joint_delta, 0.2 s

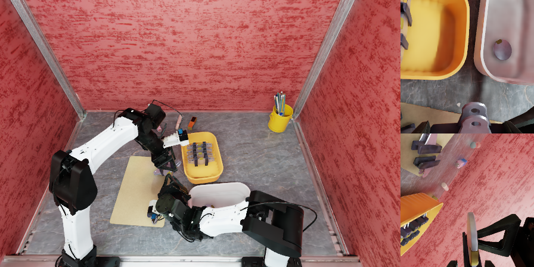R joints 71 99 44 30 51 -105, 263 41 153, 93 28 -25, 3 61 79, 18. L joints -27 115 104 -72 33 43, 320 35 168, -16 -53 -83, -93 -21 31, 58. Camera -128 -62 888, 63 0 -77, 0 -100 0

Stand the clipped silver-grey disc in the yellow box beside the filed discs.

R498499498502496506499 L494497495502503485459
